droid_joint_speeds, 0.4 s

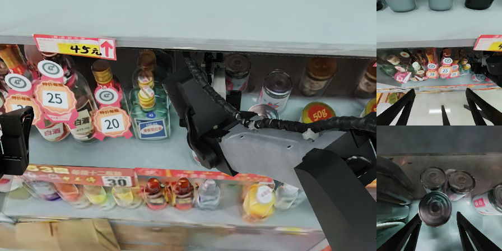R joints 39 100 48 5 32 28, 379 -23 66, 78 -5 -62, -5 -100 2, 63. L joints 41 38 64 -67 35 26, 189 247 306, 84 -2 -54, -3 -100 -1, 93. Camera -34 0 718, 47 2 -88, 5 -100 0

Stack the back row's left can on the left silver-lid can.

[-0.07, 0.13, 0.12, -0.08, -0.11, 0.00, 0.75, 0.00, 0.00, 0.00, 0.00, 0.00, 0.00, 0.00]
